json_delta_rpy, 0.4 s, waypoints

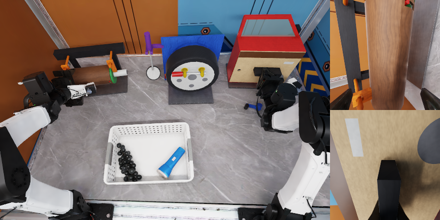R 531 -367 111, 100 -4 -3, -3 2 -100, 16. L 460 393 143, 87 -6 -48, -49 -7 -87, 98. Camera -5 -11 720, 50 7 -86, 3 -100 -6

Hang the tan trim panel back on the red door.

{"right": {"position": {"x": 0.0, "y": 0.0, "z": 4.0}, "rotation": {"roll": -0.5, "pitch": -1.5, "yaw": -0.1}, "grip": 0.00}, "left": {"position": {"x": -0.5, "y": 0.1, "z": -0.7}, "rotation": {"roll": 0.1, "pitch": 0.0, "yaw": 0.2}}}
